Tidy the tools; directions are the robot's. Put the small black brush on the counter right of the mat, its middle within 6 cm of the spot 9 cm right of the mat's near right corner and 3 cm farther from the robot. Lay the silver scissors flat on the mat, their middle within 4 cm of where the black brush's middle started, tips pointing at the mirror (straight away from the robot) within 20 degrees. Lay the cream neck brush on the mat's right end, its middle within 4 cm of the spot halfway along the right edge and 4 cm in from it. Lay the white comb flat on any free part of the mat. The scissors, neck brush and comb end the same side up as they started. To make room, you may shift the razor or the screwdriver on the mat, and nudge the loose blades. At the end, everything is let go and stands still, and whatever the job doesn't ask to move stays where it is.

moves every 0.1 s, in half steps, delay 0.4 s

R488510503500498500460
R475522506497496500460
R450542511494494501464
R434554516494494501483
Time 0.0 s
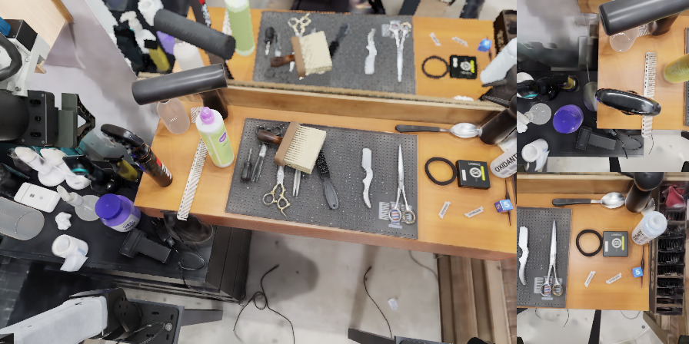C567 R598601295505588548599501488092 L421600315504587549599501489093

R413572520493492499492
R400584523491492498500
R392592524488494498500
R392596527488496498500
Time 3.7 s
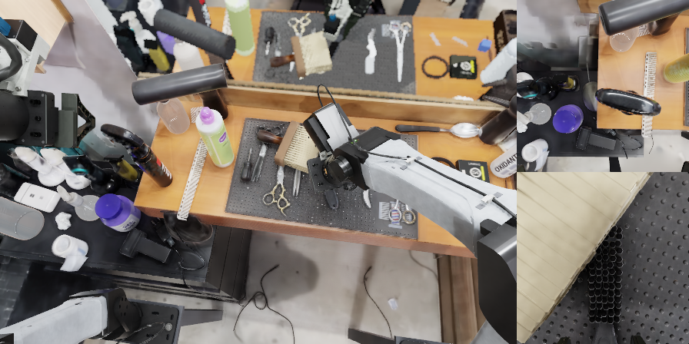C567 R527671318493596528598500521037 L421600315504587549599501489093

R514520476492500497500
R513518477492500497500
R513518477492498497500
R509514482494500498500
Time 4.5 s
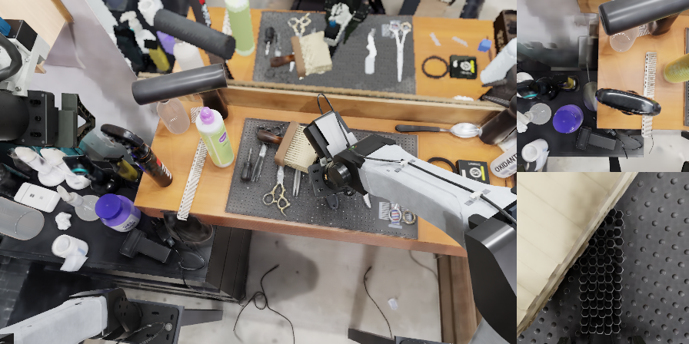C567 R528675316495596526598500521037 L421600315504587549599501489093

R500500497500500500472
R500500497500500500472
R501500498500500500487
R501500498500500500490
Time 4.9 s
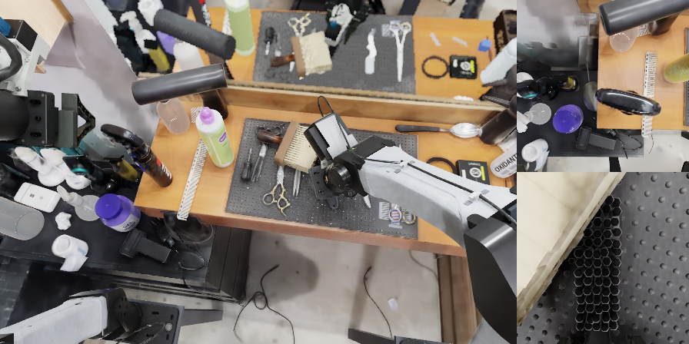C567 R529676316495597525598499521037 L421600315504587549599501489093

R501500498500500500490
R501500498500500500490
hold
hold
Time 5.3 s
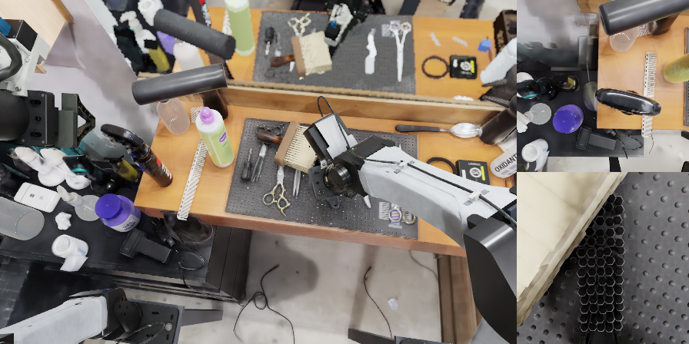C567 R528676316495597525598500521020 L421600315504587549599501489093

R505498494
R509498489
R515496478
R522496469
R519484477502500501490
R513474487503500502490
R501450506509498505490
R490424523515498510490
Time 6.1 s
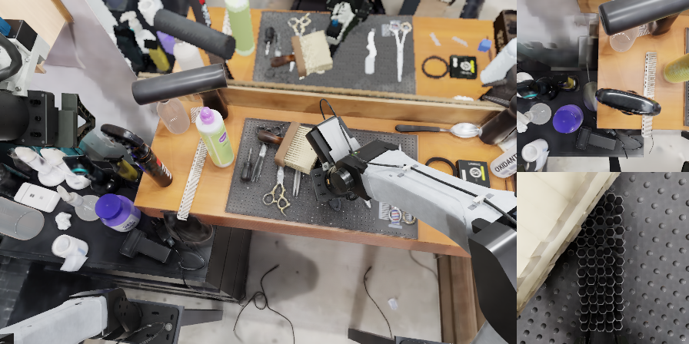C567 R530676313494596526598500521020 L421600315504587549599501489093

R491412521515498510490
R495410516512496507490
R511418512511486506490
R528426512509478507490
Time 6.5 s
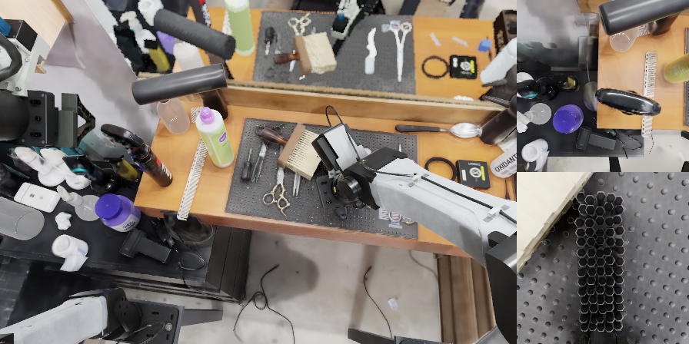C567 R532674310495597525598500521020 L421600315504587549599501489093

R560438502509464507490
R585454486506450505490
R611474466503434502490
R623484458503420502490
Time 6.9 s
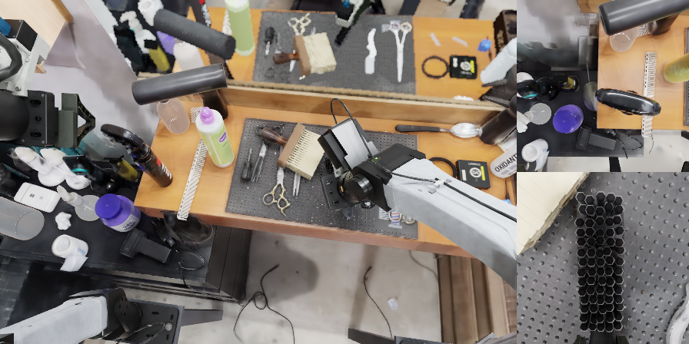C567 R534667308494597525597500524020 L421600315504587549599501489093

R629488454503410502490
R626490454505404504490
R621484466510400503490
R620478475515400504490
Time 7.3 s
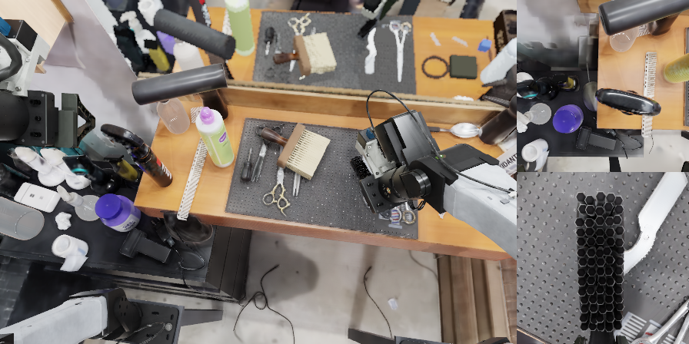C567 R552662304489597523591501541020 L421600315504587549599501489093

R607480481518406504490
R599484492520412503490
R582504496518424504490
R572520490512434504490
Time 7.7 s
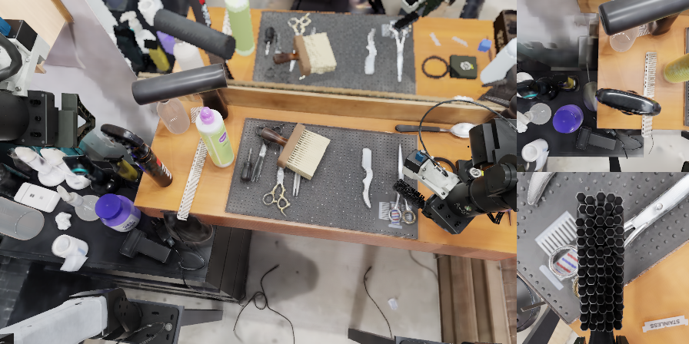C567 R577663294482598511571505570020 L421600315504587549599501489093

R549534496510448503490
R537542504510460503490
R521544509510474503490
R509548502505484504490
